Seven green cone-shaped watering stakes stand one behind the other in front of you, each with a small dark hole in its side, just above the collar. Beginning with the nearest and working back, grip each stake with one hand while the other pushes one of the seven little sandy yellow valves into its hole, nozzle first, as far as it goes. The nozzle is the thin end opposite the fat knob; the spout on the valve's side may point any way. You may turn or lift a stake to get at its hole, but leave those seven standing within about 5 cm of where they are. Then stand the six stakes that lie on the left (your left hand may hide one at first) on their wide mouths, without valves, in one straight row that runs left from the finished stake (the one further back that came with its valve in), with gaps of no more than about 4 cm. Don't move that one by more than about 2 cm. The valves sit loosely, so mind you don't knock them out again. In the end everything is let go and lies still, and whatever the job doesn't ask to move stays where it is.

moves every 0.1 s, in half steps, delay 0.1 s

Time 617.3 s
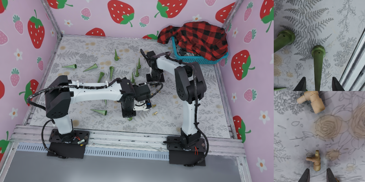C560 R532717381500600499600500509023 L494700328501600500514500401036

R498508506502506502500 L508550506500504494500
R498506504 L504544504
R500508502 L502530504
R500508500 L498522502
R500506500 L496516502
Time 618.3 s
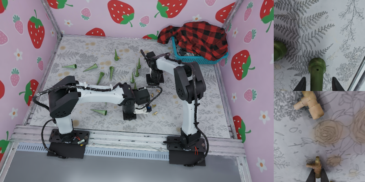C560 R532718382500600500600500507007 L495709328504600500511499401026

R500488500500500500493 L498490502500500500485
R500474500 L498476502500500500485
R499444486498498504493 L509446510502506496485
R496414472496498508493 L517416517504514494490
R491394456495494518493 L530400526507524486490
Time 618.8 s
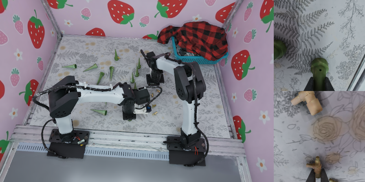C560 R532717380500600498600500507007 L495707329503600500509499400016

R487378447494492530493 L530400530509532479490
R485390443492490535493 L518418527509534481490
R486410439488488535493 L516424525509536481490
R490432440484488533493 L519430523511534479490
R490444438484488531493 L521434523511534477490
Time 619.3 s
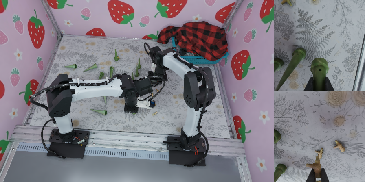C560 R530700372484599493598516509007 L500696335512599502490503401016

R491450442486488531493 L519440521511532477490
R489450447488488529493 L521442523513528475490
R489452455490488529493 L525444523512526473490
R490456459492488529493 L527446520512524473490
R490458459492490527493 L525450521513524475490
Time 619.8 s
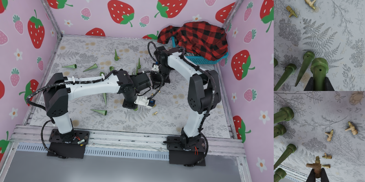C560 R529695365472595484595530511007 L502692338520598503474508404016

R490458459492490527493 L521456519513522475490
R490458461494490526493 L519458519513522477490
R490460461494490526493 L517460517513522477490
R490462459494490526493 L517464517513522477490
R490462459494490528493 L515466517511520477490
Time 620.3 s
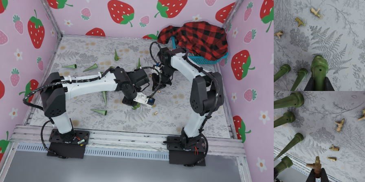C560 R528692360462590478590541512007 L503690342527596504462515409016

R490464459494492528493 L515466517513520477490
R488462461494492528493 L519466517513520477490
R488464461492490529493 L519466517513522477490
R486464461492490531493 L519466519515522475490
R487464457492490531493 L517466521515524475490
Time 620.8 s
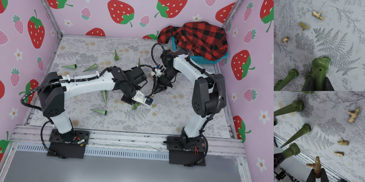C560 R527690355454585473585551513007 L504691344533594504454520414016

R487464455492492533493 L519464519517524475490
R485462453492492535493 L523464521516526473490
R483462453492492535493 L523464521518528473490
R479464449488490539493 L522466525520532471490
R477466443487488543493 L524466527522534469490
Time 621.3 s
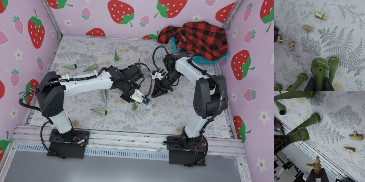C560 R526689348443575465576563512007 L505693349541591504443530424016

R475472443487488547493 L526466529522532469490
R473474450487490545493 L528464526520528471490
R472474460489492543493 L529462522519522475490
R471476478492496535493 L525462515513516479490
R473482488492498527493 L520466507509510483490
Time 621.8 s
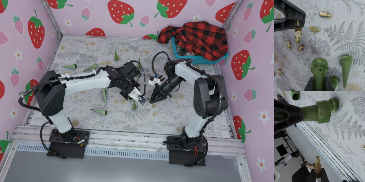C560 R523689340433560457562577511007 L507693353550587505435541436016

R474484496493498522493 L516468505505506486490
R476486497495498518493 L514470505505502488490
R476484503497498516493 L514470503503502488490
R478482507499500514493 L512470505503502488490
R481480511501500514493 L510472503503500490490
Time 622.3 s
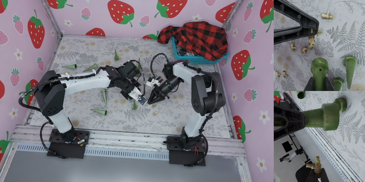C560 R521690340431556454559580508007 L507692353551586505435542437016

R483478509503500514493 L508474504503500490490
R484476507503500514493 L506478502504500492490
R486476503501500512493 L504486502
R486476503501500512493
R486478503501500512493
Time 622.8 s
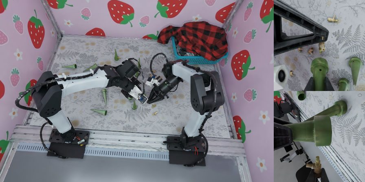C560 R520691341430555454559581508007 L509689354556583506437547439016

R486478503501500512493 L500504500
R488480501501500510493 L500504500
R494486498498500506493 L500504500
R498490496 L500504500
R500494496 L500504500
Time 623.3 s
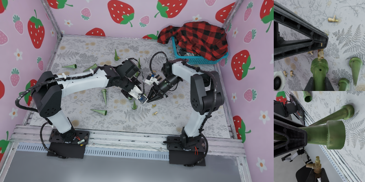C560 R518688342428552455554583509007 L509688354556583506437547439016

L500504500
L500504500
L500504500
L500504500
hold
R494508502506506502493
R490514505510512501493
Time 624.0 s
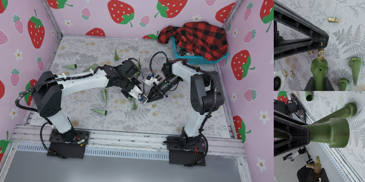C560 R518688342427552454554584508007 L509688354556583506437547439016

R488514505510514501493
R491508511508510502493
R489504517506508504493
R491504517504506502493
R491504517
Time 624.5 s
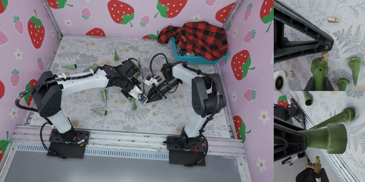C560 R517689342425553459554584509007 L509688354556583506437547439016

R491504517
R491504519
R491506521
R491506519
R493504514
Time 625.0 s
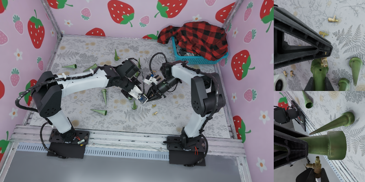C560 R516690344425553460554583508007 L509689354556583506437547439016

R495502512
R497502510
R497502510
R497504510
R496502508
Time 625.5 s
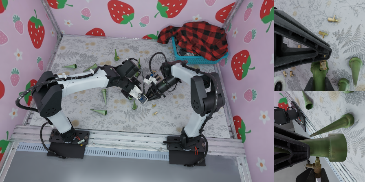C560 R515690344425553460554583509007 L509689354556583506437547439016

R498502506
R498500504
hold
hold
hold
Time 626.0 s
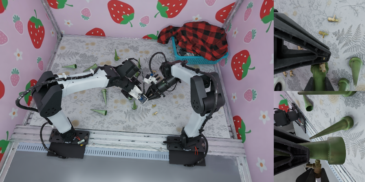C560 R515690345425553461554584508007 L509689354555583506437547438016

L500500500498498500490
R500500502
R500500502496502498493 L500500500492492500490
R500500502494504496493 L500500498490486501490
R500500500494504496493 L500498498502504500490
R500500500496504498493 L500496498516524501490
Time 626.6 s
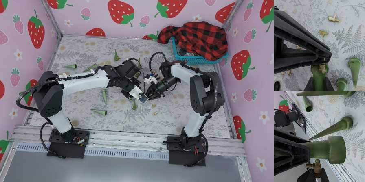C560 R515690345425553461555583507007 L509689354555583506439545435016

R500500500502498502493 L500496498518528501490
R500500500506494504493 L500496498516524501490
R500500500508494506493 L500496498498498500490
R500500500510494505493 L500496498482476497490
R500500500504498502493 L500496498474466496490
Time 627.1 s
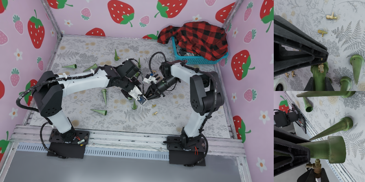C560 R515690346425553461554584508007 L509689354555583507436547440016

R500500500500500500493 L500496498474464496490
R500500502 L502496496490490499490
R498500502 L502496496506514500490
L502496496510518499490
L502494496508516500490
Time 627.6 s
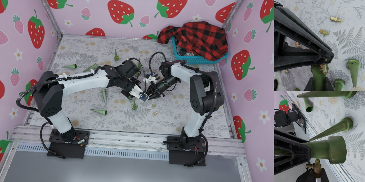C560 R515690346425553461554584508007 L508690354554584507441544432016

L502494496504510500490
L502494496502508500490
L502494496502506500490
L502494496502506498490
L500494496
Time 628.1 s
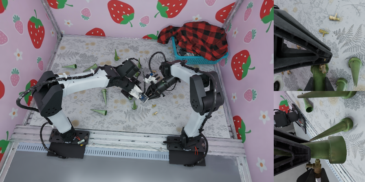C560 R515690346425553461554584508007 L508690354554584507439545435016

L500496496
L502496496
L502496496
L500496496
L500496496
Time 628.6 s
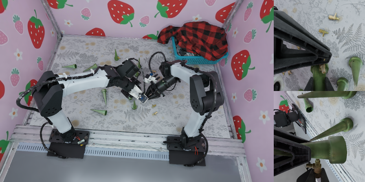C560 R515690346425553461554584508007 L508690355555584507438546436016

L502496496
R502500498496504498493 L502496496492494498490
R504500494492506494493 L500496496488486499490
R504500494488510493493 L500496498482476497490
R504500494483512491493 L500496498478468497490
R504500496492506494493 L500496498472460496490
R504502496500500500493 L500496498468454496490
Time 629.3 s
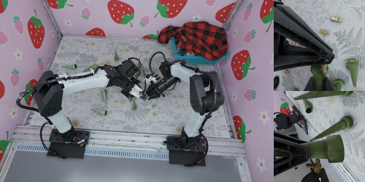C560 R515690346424552461557582500007 L508690354555583506447540425016

R504502496508494504493 L500496498486482499490
R504502496512490505493 L500496498506510502490
R504502498508494504493 L502496498526538502490
R504502498502498500493 L500496498538556504490
R504502498494504494493 L500496498526538502490
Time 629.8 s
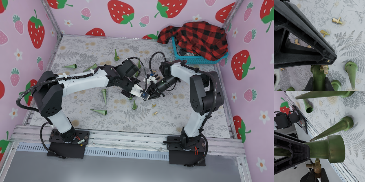C560 R515690346424552461556583503007 L508690354555583506444542429016

R504502498488508493493 L500496498510516501490
R502502500494506494493 L500496500494492498490
R502502500500500498493 L500496500484476499490
L500496500486478499490
L500496500490484499490
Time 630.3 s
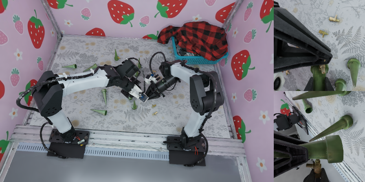C560 R515690346424552461557582499007 L508690354555583506443543430016

L500496500494490500490
L500496500496492500490
L500496502498494500490
hold
L500496502
